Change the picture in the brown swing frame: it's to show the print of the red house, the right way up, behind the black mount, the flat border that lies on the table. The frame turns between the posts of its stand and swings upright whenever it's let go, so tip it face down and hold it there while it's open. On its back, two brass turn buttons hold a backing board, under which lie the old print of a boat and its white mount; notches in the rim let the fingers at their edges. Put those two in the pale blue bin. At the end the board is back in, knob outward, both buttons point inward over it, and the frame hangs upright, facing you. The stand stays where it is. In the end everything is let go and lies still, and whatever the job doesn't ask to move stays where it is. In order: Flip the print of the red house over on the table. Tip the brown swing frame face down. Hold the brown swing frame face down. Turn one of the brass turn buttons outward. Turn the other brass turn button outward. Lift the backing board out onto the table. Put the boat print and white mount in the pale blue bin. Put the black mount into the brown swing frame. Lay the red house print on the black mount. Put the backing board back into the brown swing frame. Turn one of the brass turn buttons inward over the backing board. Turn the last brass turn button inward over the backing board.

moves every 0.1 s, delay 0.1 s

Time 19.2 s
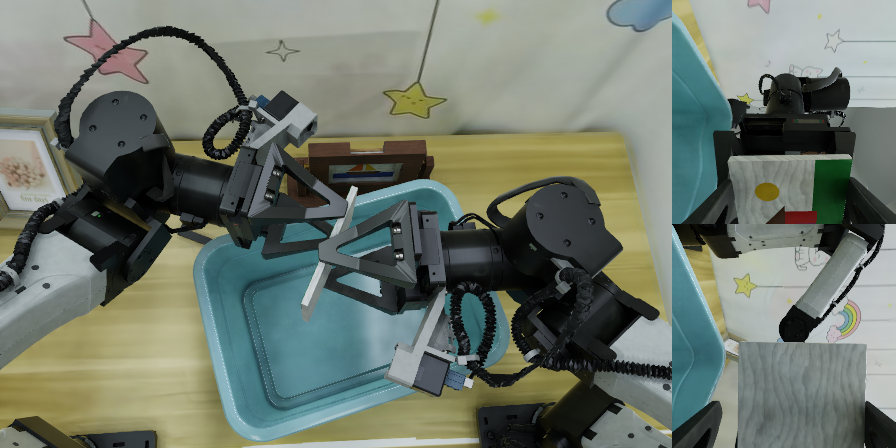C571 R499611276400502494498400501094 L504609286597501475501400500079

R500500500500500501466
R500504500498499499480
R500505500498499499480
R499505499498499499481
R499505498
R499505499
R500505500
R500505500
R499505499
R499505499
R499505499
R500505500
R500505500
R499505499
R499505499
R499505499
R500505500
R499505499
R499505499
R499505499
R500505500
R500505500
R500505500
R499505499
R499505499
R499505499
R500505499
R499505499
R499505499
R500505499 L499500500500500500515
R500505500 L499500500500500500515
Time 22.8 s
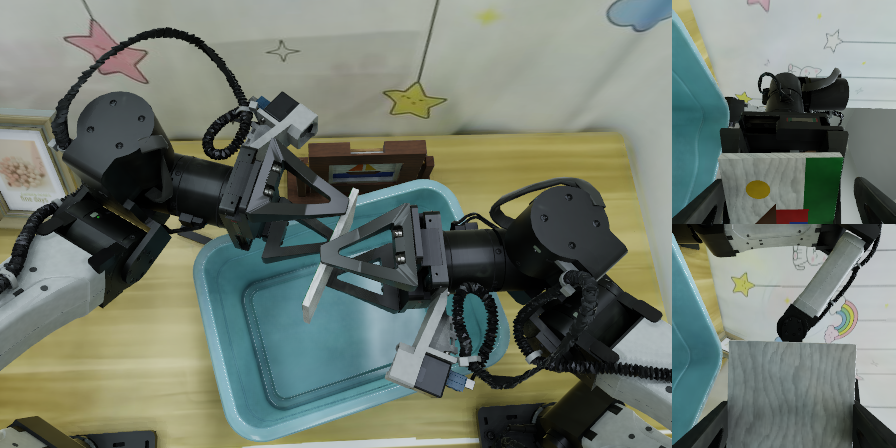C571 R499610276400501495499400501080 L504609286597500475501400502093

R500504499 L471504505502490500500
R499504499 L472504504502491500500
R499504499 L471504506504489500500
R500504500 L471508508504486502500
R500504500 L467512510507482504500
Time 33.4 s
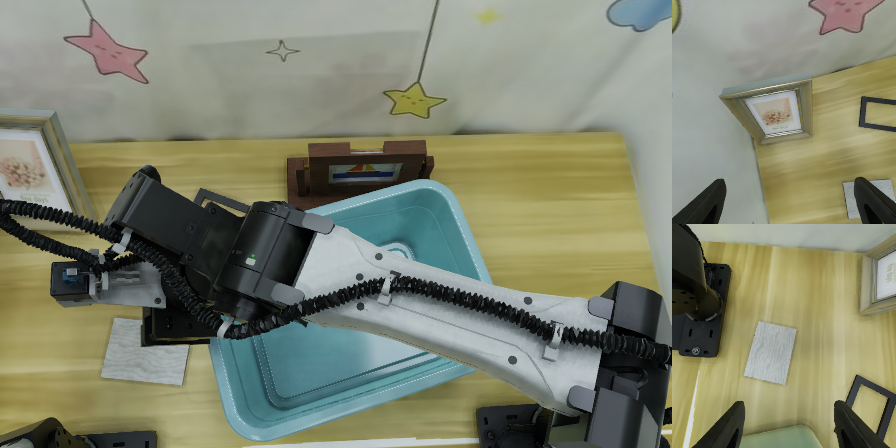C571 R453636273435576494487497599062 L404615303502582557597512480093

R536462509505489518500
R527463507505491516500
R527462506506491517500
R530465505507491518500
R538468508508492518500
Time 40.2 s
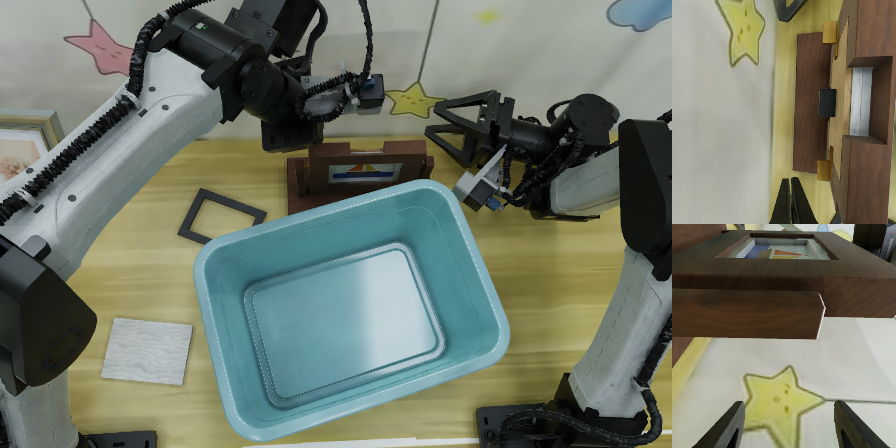C571 R537656341403500525500400498062 L498647334540589523508522403002

R499502495498498500500 L503508502
R499502497 L503508501
R500502497 L503508502
R500502498 L503508502
R500502498 L503508502
R500502498 L503508502
R500502498 L503508501
R500502498 L503508502
R500502498 L503508502
R500502498 L503508501
R500502498 L503508502
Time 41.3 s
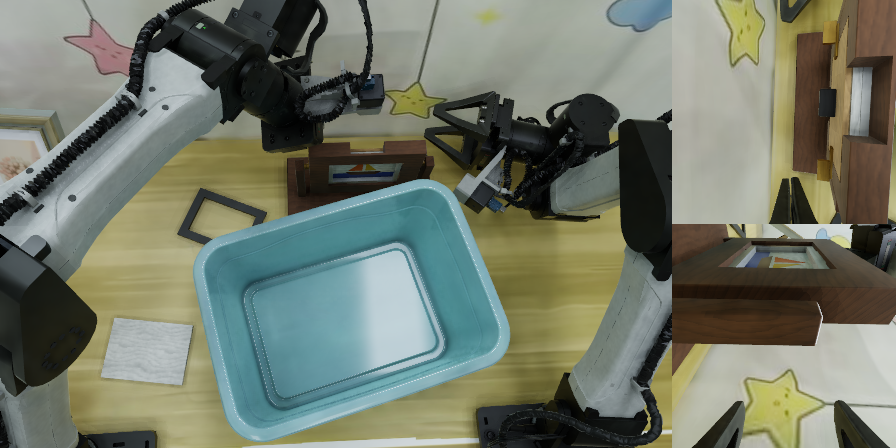C571 R536656341403500523500400498062 L498648334540589523508522403002

R500502499 L503508502
L503508501
L503508501
L503508502
L503508501
L505506493500502501500
L508504485500504501500
L507502479500505501500
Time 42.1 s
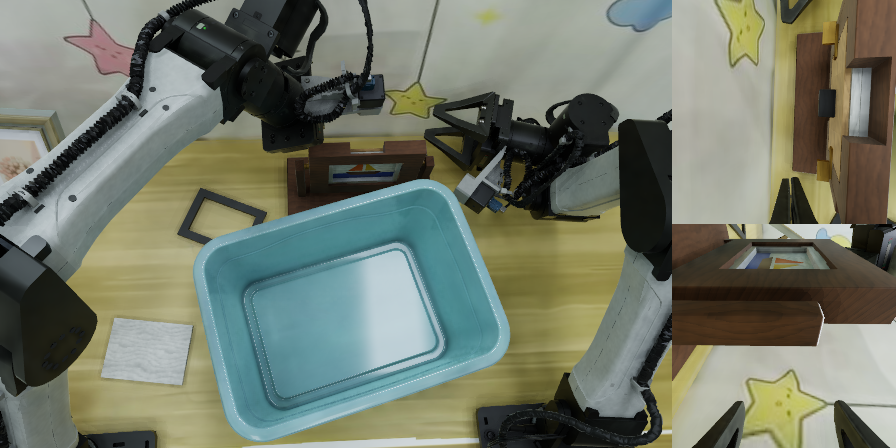C571 R536657340403500523500400499062 L499648333540589523507522403002

L504500477500504501500
L501493477501504500500
L501488478502504499500
L501489479502504500500
L502493479501504500500
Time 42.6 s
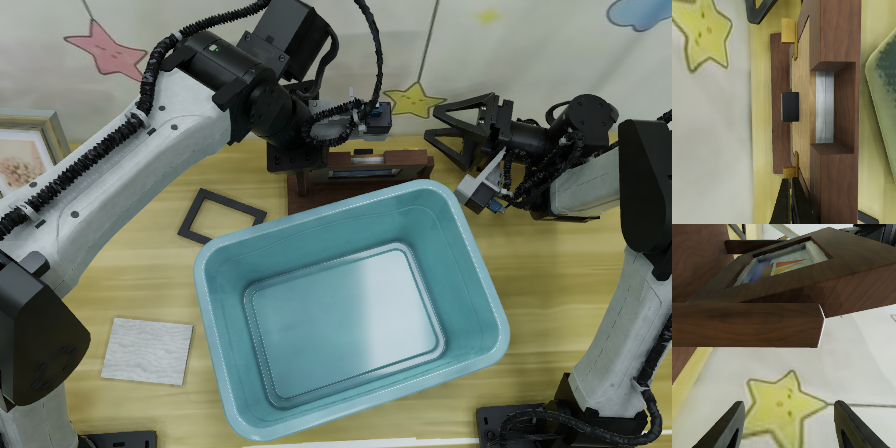C571 R536657340403500523500400499062 L500649325539590519503519402002

L502497480500504501500
L501500480499503501500
L500502481499503501500
L500503480498503501500
L500504481498503502500
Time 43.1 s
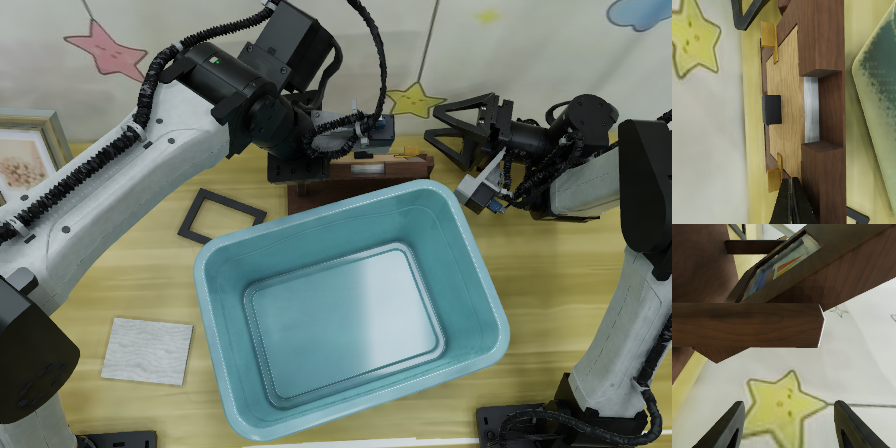C571 R536657340403500523500400499062 L500649322539590518501520402002

L500505481497503502500
L500507480497503502500
L500509480496503502500
L500510480496503503500
L500509481496503503500
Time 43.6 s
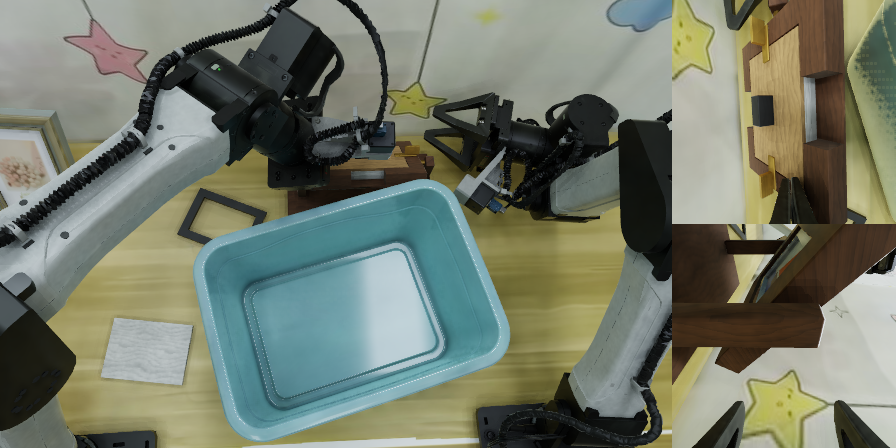C571 R536657340403500523500400499062 L500650321538591518500520402002

L500509481496503503500
L500509481496503502500
L499509482496503502500
L499509482495503502500
L499509482495503502500
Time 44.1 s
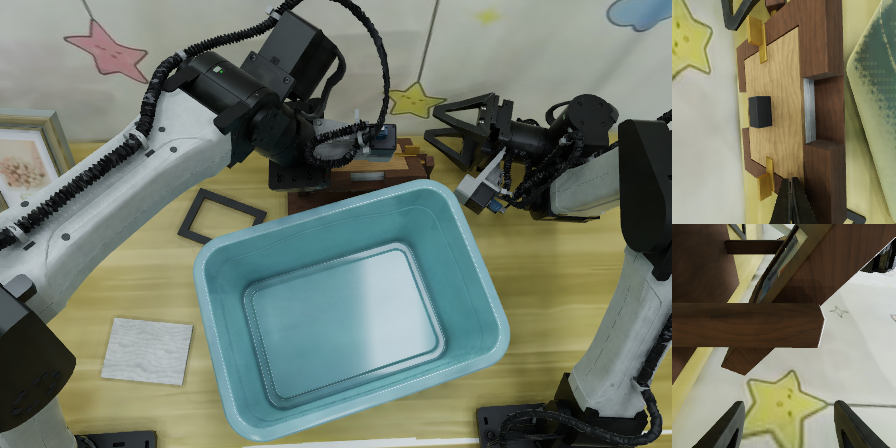C571 R536657340403500523500400499062 L500650321538591518500520402002

L499509482495503502500
L499509482495503502500
L499509482495503502500
L499509482495503502500
L500508484496503502500
L500505487497502501500
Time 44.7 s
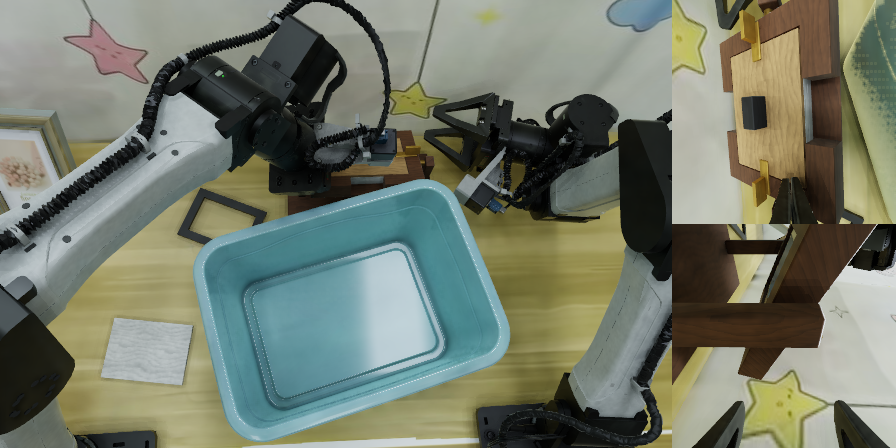C571 R536657340403500523500400499062 L501652319537591517498519402002

L499501491
L497499495
L497499498
L497499498
L497499498
L497499498
L497499498
L497499498
L497499498
L497499498
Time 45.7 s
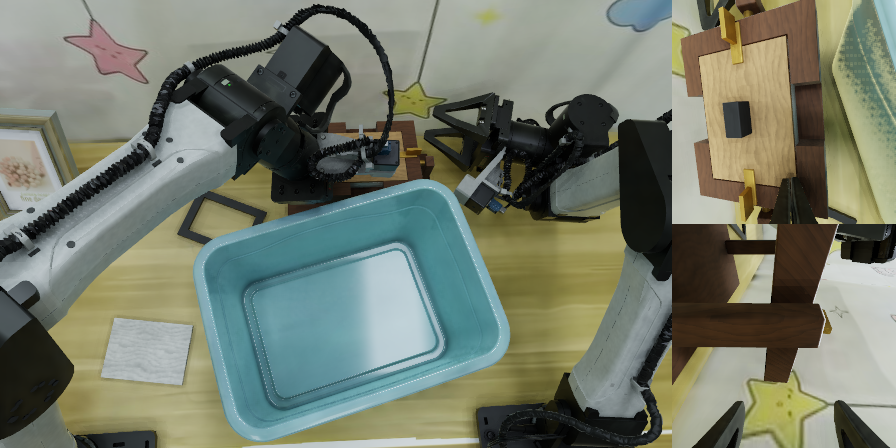C571 R536657340403500523500400499062 L501652317538591515497518402002

L497500499
L497501500
L497501500
L497501500
L497501500
R494500499500499500512 L497501500
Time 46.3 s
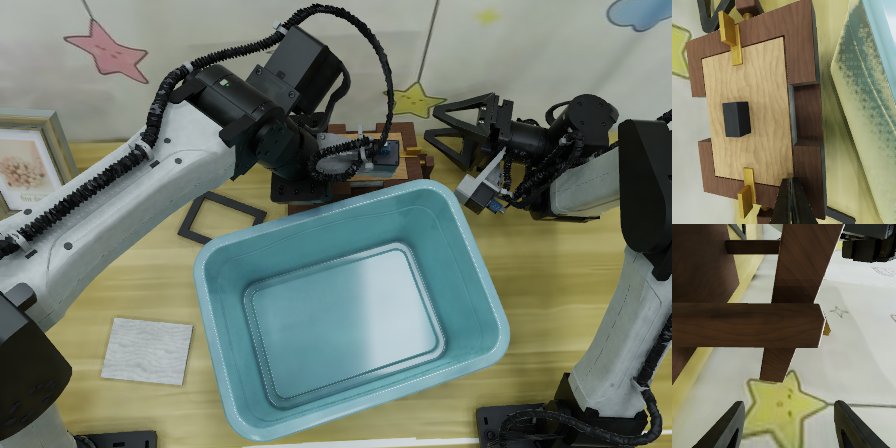C571 R536657340403500523500400499062 L501652317538591515497518402002

R489500498500498500512 L497501500
R485499498500498500506 L497501500
R486500499 L498501499
R489500501 L498501499
R494500502 L498501499
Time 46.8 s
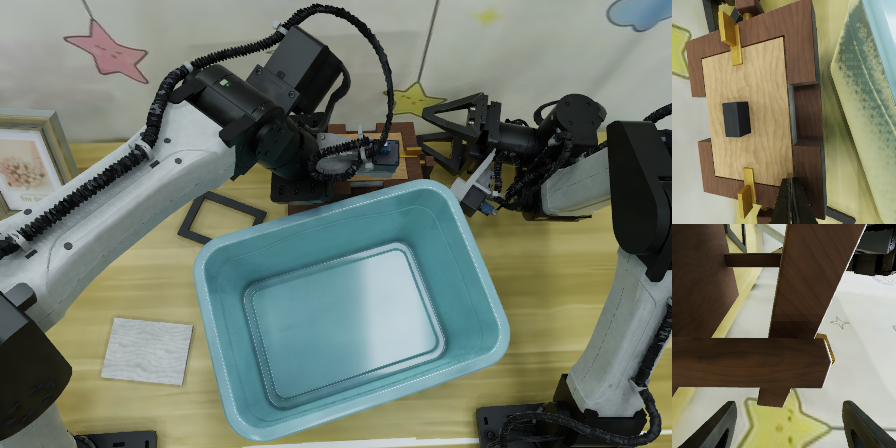C571 R531657338402500518500400499073 L501652317538591515497518402002

R494500503 L498501499
R494500504 L498501499
R492499505500503500500 L499501498
R492499505 L499501498
R495499506 L498501499
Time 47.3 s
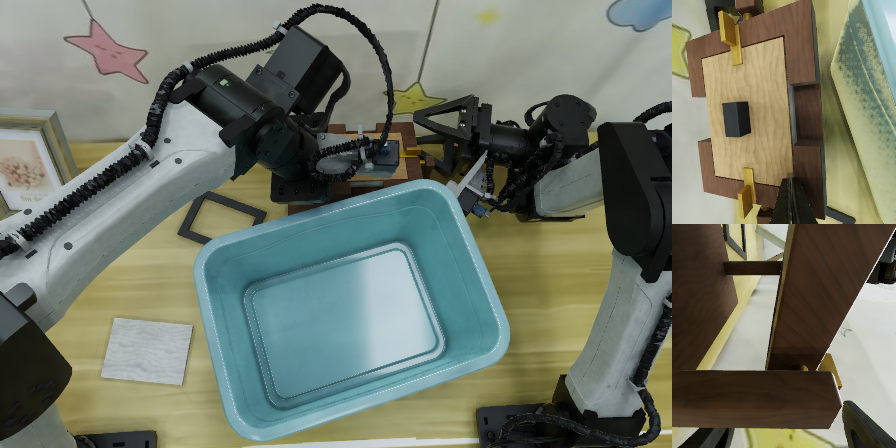C571 R528657337401500517500400500073 L501652317538591515497518402002

R498499506500503500500 L498501499
R500499506500503500500 L498501499
R500499507501503500500 L499501498
R500498506501503500500 L499501498
R500498506501503500500 L499501499
R500498507501503500500 L498501499
R500498507501503500500 L498501499
R500498506501503500500 L498501499
R500498506501503500500 L499501499
R500498506500503500500 L499501498
R500498506500503500500 L499501498
R500498507501503500500 L498501499
R500498507501503500500 L498501499
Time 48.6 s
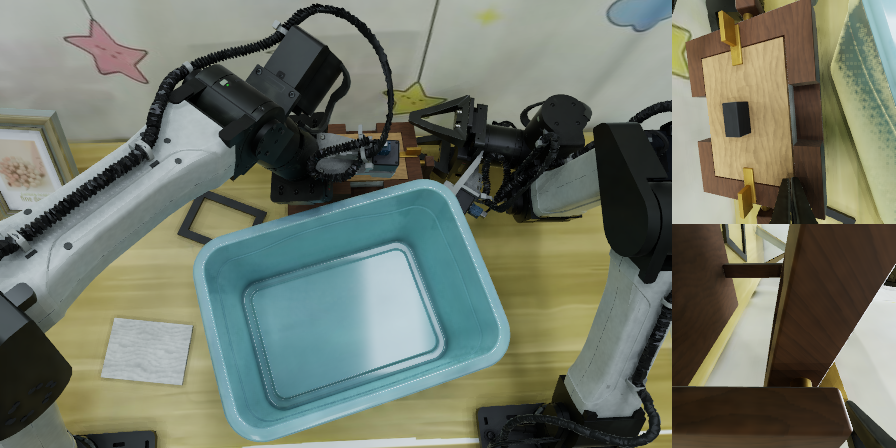C571 R528657337401500517500400500073 L501652317538591515497518402002

R500498507501503500500 L499501499
R500498507501503500500 L499501498
R500498507501503500500 L499501498
R500498506501503500500 L499501499
R500498506501503500500 L498501499
R500498505 L498501499
R500498504 L499501498
R500498504 L499501498
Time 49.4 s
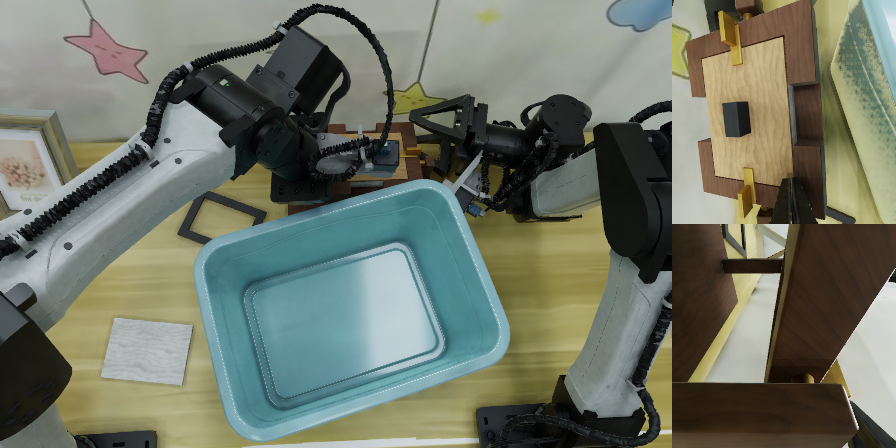C571 R528658338402500518500400500073 L501652317538591515497518402002

R500498503 L499501499
R500498503 L498501499
R500498503 L499501499
R500498503501501500460 L499501498
R500498502501501500460 L499501498
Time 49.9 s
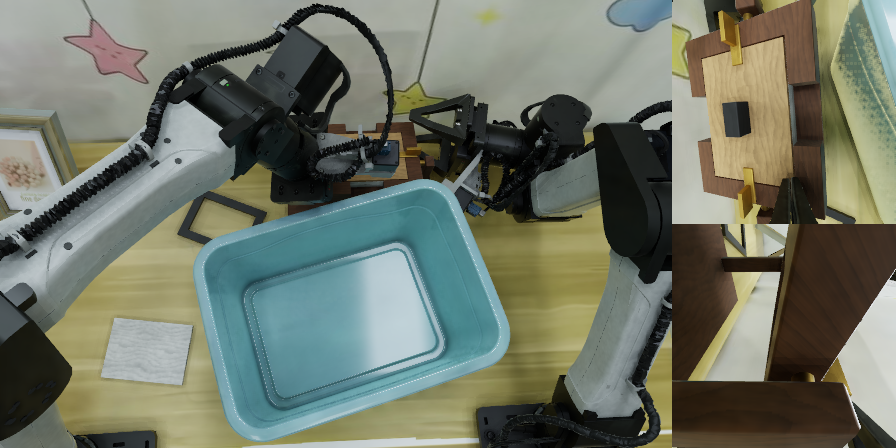C571 R528658338402500519500400500054 L501652317538591515497518402002

R500498502501501500460 L498501499
R500497502501500500476
R500497502501500500487 L502499503
R499497501502500500491 L504497506
R500497501502500500491 L504497506
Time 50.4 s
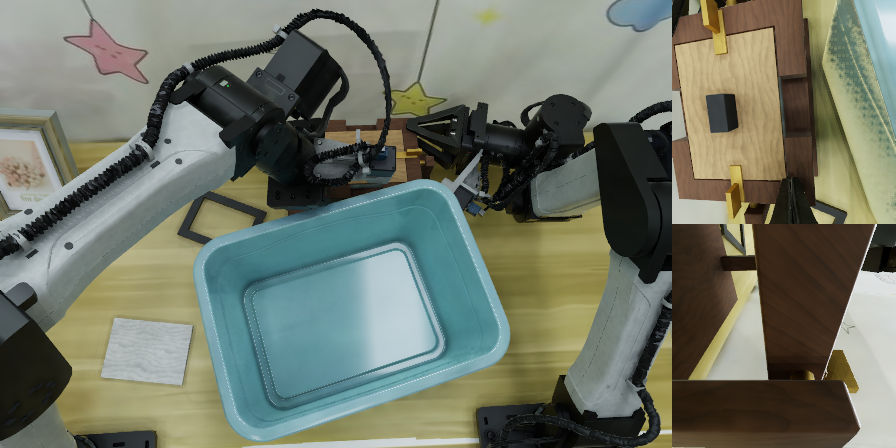C571 R528658338402500519500400501020 L500653315536593512496514401002

R500497501502500500491 L504496506
R500498501 L504482509503500499500
R500498501 L503468511504499500500
R500498501 L504464513505499500500
R500498501 L504468520511496504527
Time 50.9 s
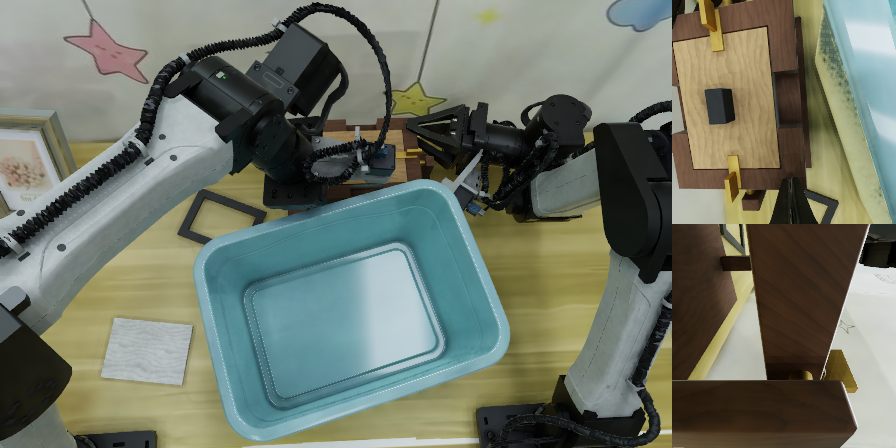C571 R528657338402500519500400501020 L500646314536593511496513401002

R500498501 L498480523514492510527
R499498501 L494489527517489515514
R500498501 L495492529519487517500
R500498501 L495498532520486518500
R500498501 L494502535520485519500
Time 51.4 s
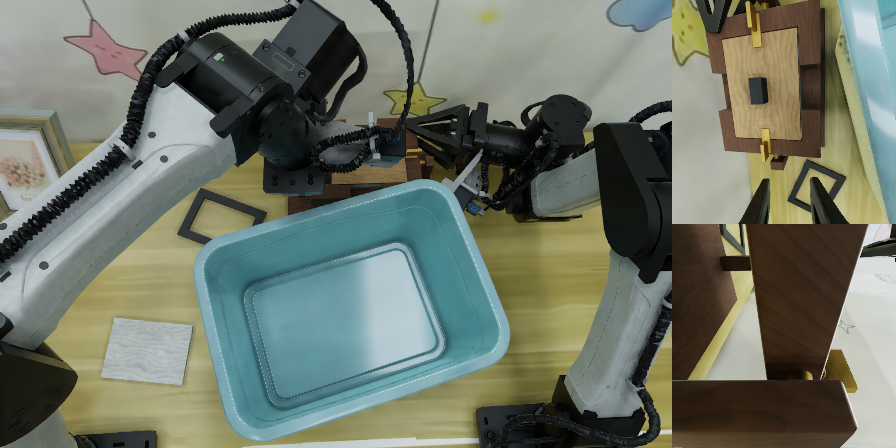C571 R528657338402500519500400501020 L497641317519595525499525403029

R499498501 L495502532516487514500
R499498501 L498502528513490509500
R500498501 L501503524510493505500
R500498501 L504504523509494503500
R499498501 L507506522508495502500
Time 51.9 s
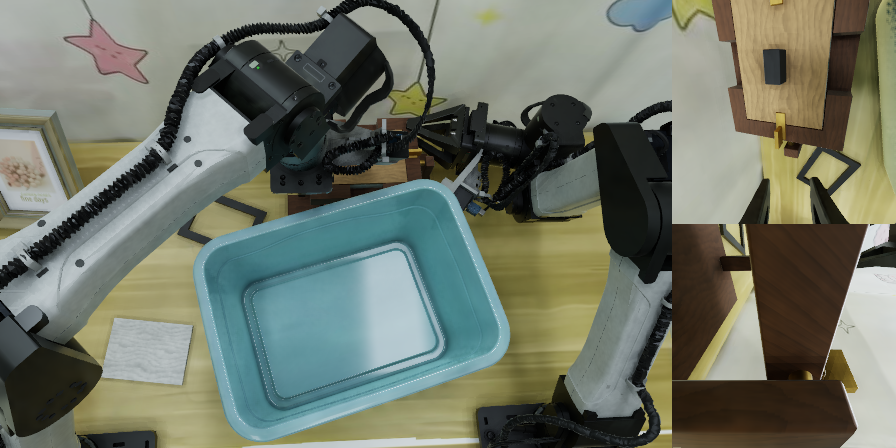C571 R528657338402500519500400501020 L494643320504595532502532405029

R500498501 L508507521507496501500
R500498501 L509505520507496501500
R499498501 L509502520507497500500
R499498501 L509500520508497499500
R500498501 L509498519508497499500
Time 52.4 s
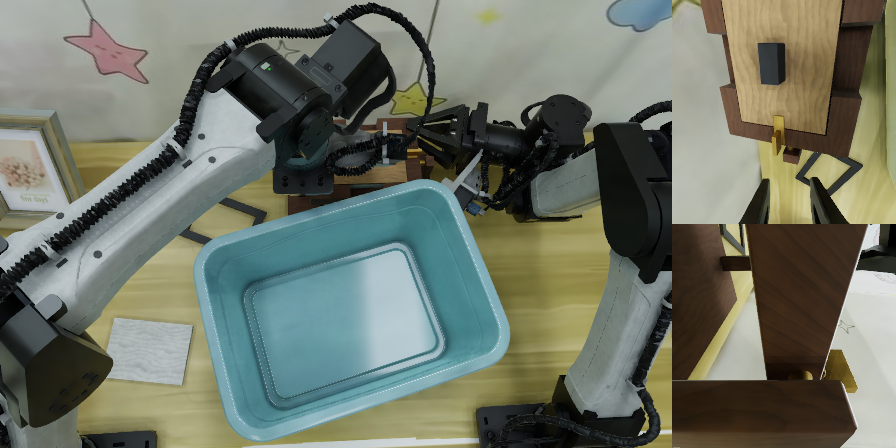C571 R528657338402500519500400501020 L494646320502595531503531405029

R500498501 L509498519508497499500
R499498501 L509498519508497499500
R500498501 L509498519508497499500
R500498501 L509498519508497499500
R499498501 L509498519508497499500
R500498501 L508499516507498499500
R500498501 L507499512506498499500
R500498501 L506497509505499498500
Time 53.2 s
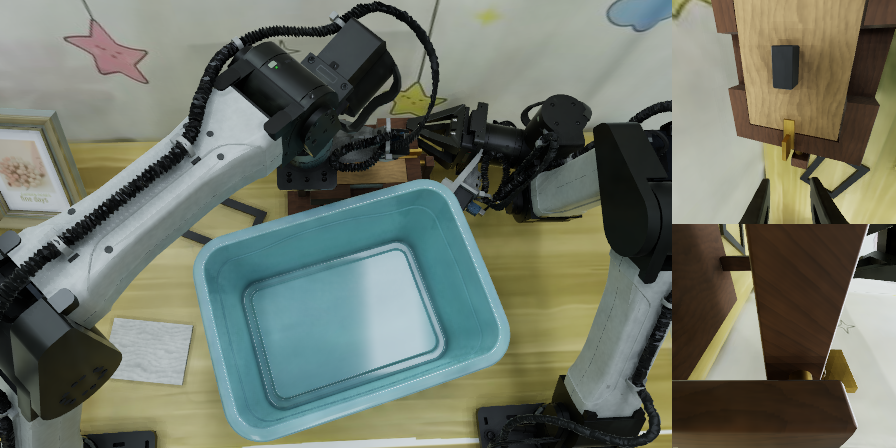C571 R528657338402500519500400501020 L494647323499594534504534406029

R500498501 L506496508504499497500
R499498501 L506497508504500497500
R500498501 L506497508503500497500
R500498501 L506497507503500497500
R500498501 L505497507503500498500
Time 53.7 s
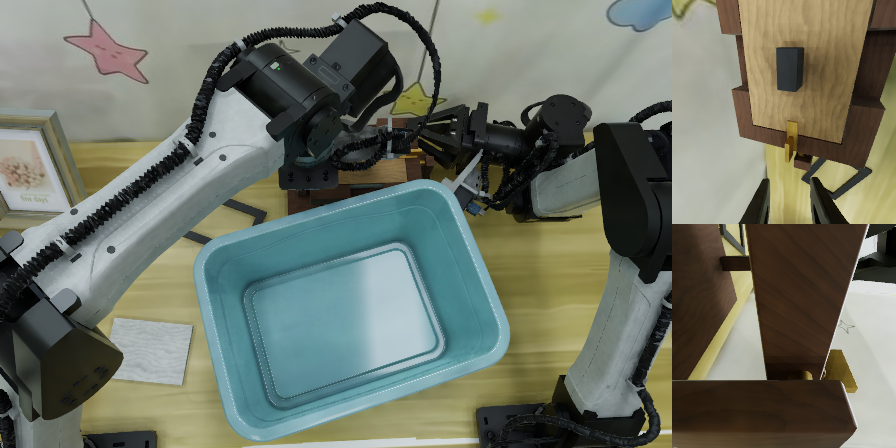C571 R528657338402500519500400501020 L494646323499594535504535406029

R500498501 L505497507503500498500
R500498501 L505497507503500498500
R500498501 L505498506503500498500
R499498501 L505499506503500498500
R500498501 L505499506503500498500
R500498501 L504499505
R500498501 L504499505
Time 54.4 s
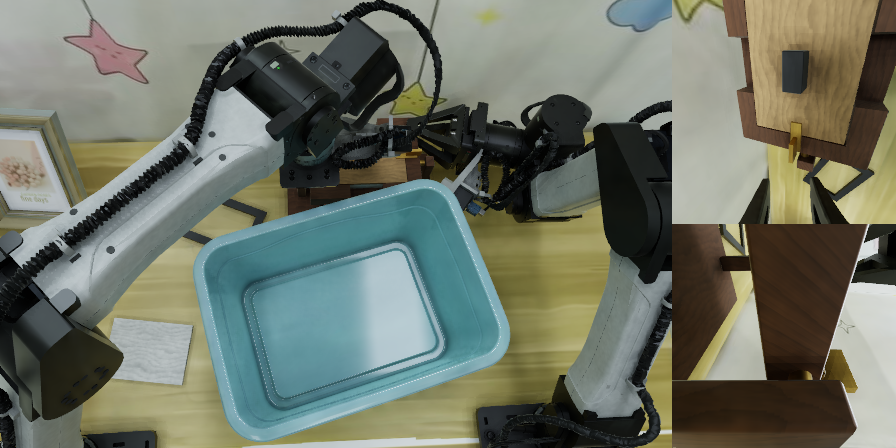C571 R528657338402500519500400501020 L495646324500593536504536407029

R499498501 L504499504
R500498501 L504499504
R500498501 L505501506
R500498501 L507502508
R500498501 L508503508
R500498501 L507504508
R499498501 L505505506501500499500
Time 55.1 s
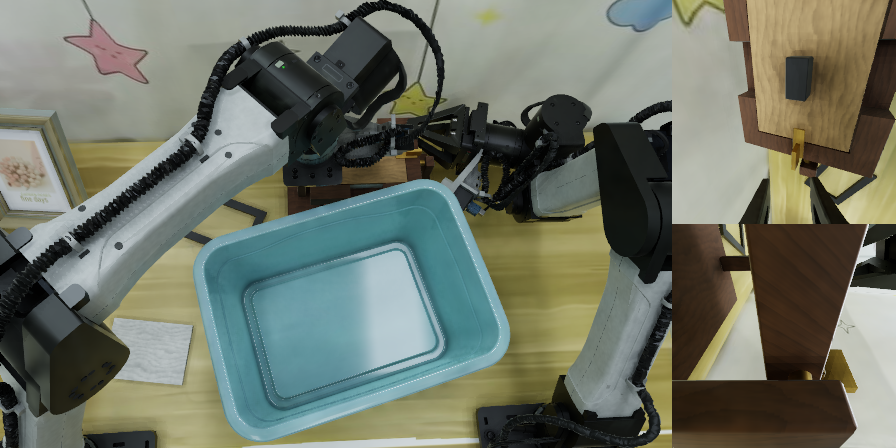C571 R528657338402500519500400501020 L496647325500594535504535407029

R500498501 L505504505
R500498501 L505506505500500499500
R500498501 L504507505500500500500
R499498501 L504506505
R499498501 L503507503
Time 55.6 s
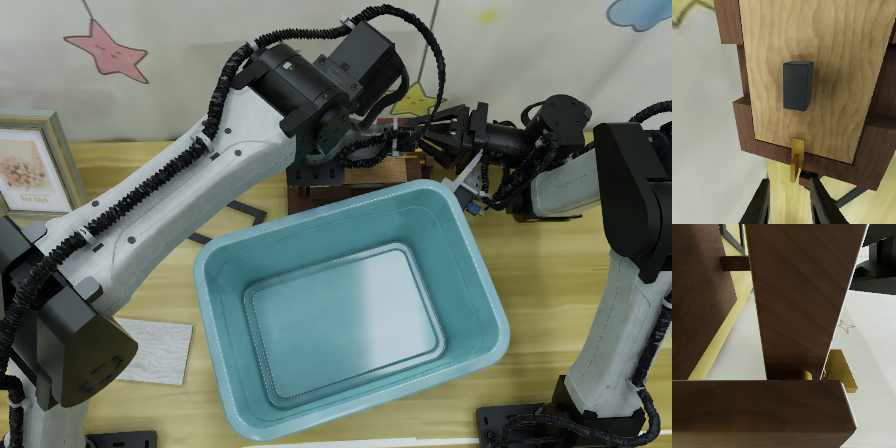C571 R528657338402500519500400501020 L496650325498594534504534406029

R500498501 L503507503500500500500
R500498501 L503507503
R499498501 L503510503
R499498501 L503510503499500500500
R500498501 L502509503
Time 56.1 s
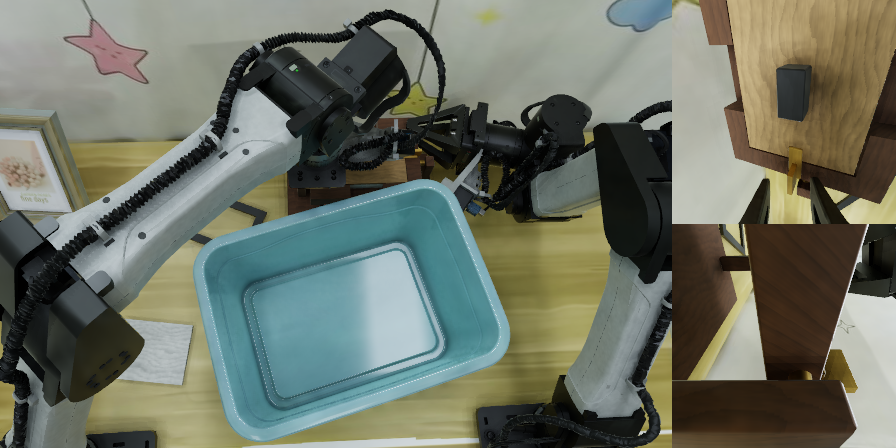C571 R528657338402500519500400501020 L496652326498594533504533406029

R500498501 L502510502499500501500
R499498501 L502511502
R500498501 L502512502
R500498501 L502515502498500501500
R500498501 L502518502
R500498501 L500500500500500500500
R499498501
R500498501
R500498501
R500498501 L500500500500500500482
R500498501 L500500500500500500482
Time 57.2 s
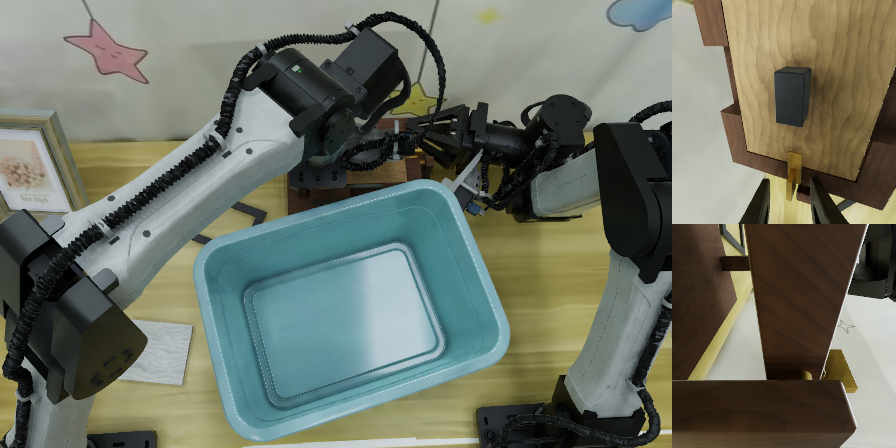C571 R528657338402500519500400502020 L496653326497594533504533406020

R500498501 L500500500500500500485
R499498501 L500500500500500500494
R499498501
R500498501
R500498501
R500498501 L500500501501482493500
R500498501 L500500500501463487500
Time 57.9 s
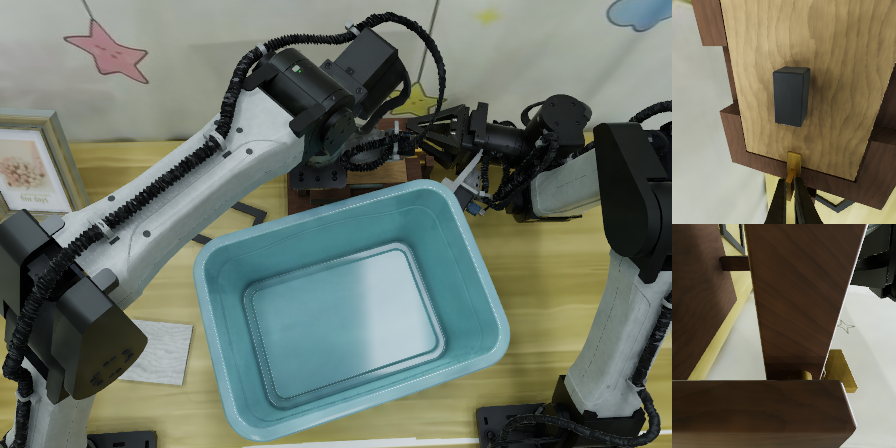C571 R528657338402500519500400501020 L496653325497594533506533406006

R499498501 L500500500501448481500
R499498501 L500500501501440478500
R500498501 L500500501501436476500
R500498501 L500501501501434475500
R500498501 L501501500501433475500
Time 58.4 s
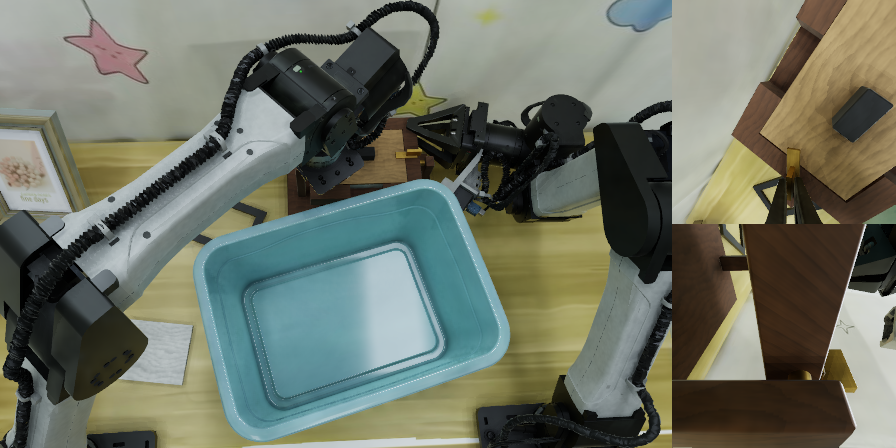C571 R528657338402500519500400501020 L497652326497594533570526433005

R500498501 L501502500501433475500
R499498501 L501502500501433475506
R500499501 L500502501501433475500
R500498501 L500502500501451481500
R500498501 L501502500500470488500
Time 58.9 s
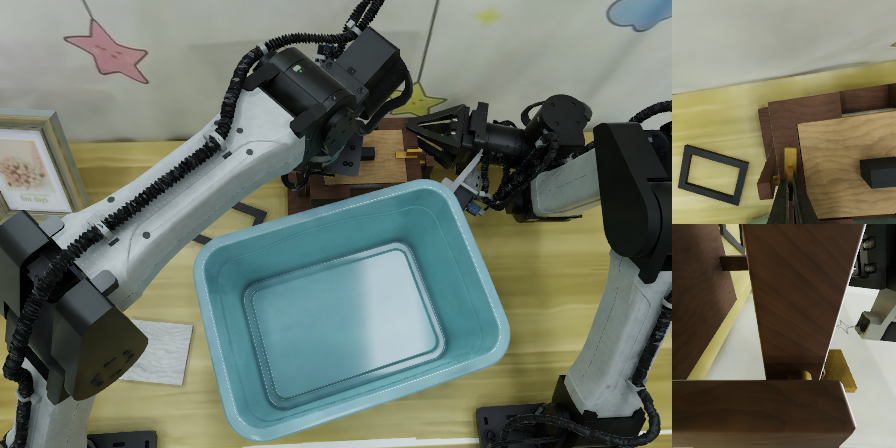C571 R528657338402500519500400501020 L496652326497594533600502503004

R500498501 L501502500500485493525
L501502500500492496526
R500498501 L501502500500496497514
R500498501 L500502501499498498500
L500502501
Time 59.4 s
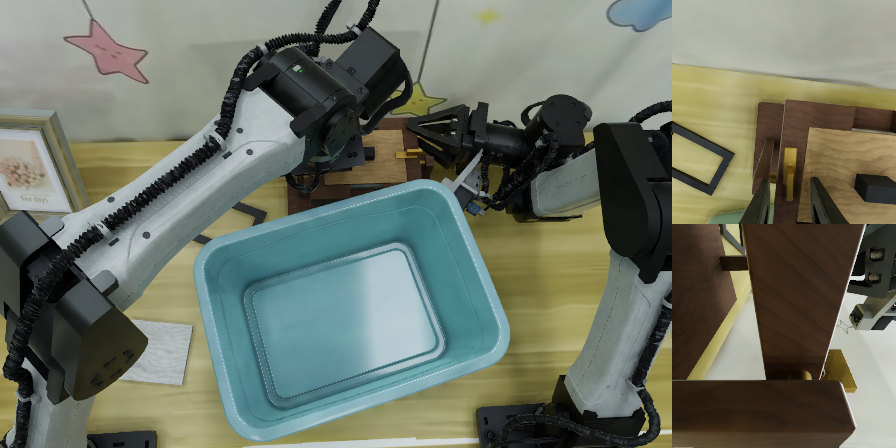C571 R528657338402500519500400501020 L496652326497594533599498516029

L501502500
L501487499502500496500
L501472499505500494500
L500469499505500493500
L500470499505517500500
L500472500505534508500
R499498501 L500477499504549515500
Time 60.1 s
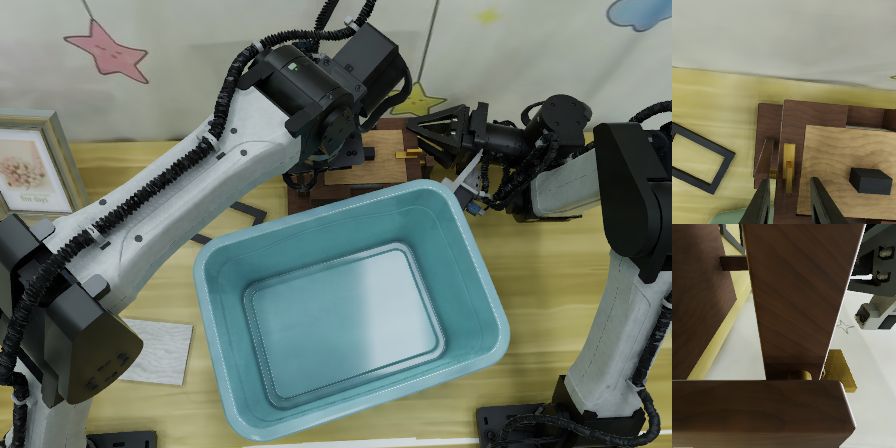C571 R528657338402500519500400501020 L496649326498594535600500506029

R500498501503500500490 L500480500504557519500
R500497501503500500490 L500481500504561521500
R499496501504500500490 L499481500504563521500
R500496501505500500490 L499481500504565522500
R500495501505500500490 L499481500504565522500
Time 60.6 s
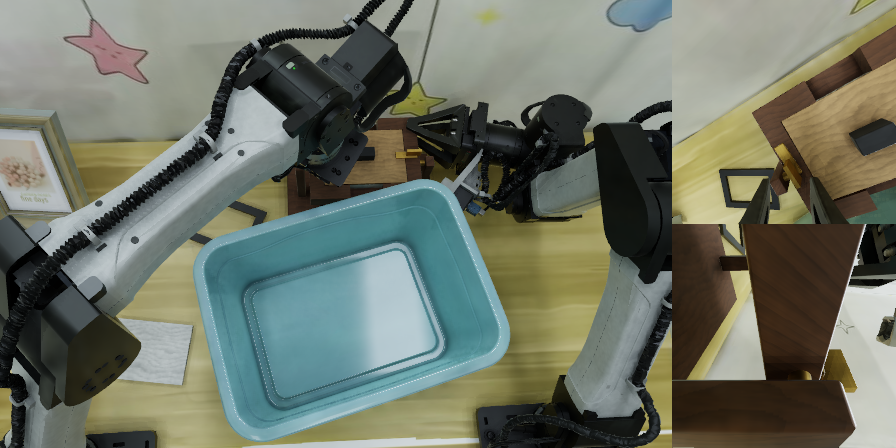C571 R528657338402500519500400501020 L496649326498594535577523441029

R500495501505500500490 L513479500504554510500
R500495501505500500490 L527478501504542498500
R500495501505500500490 L539477502503533488500
R500495501505500500490 L547476504503529482500
R500496501505500500490 L551479504502527480500
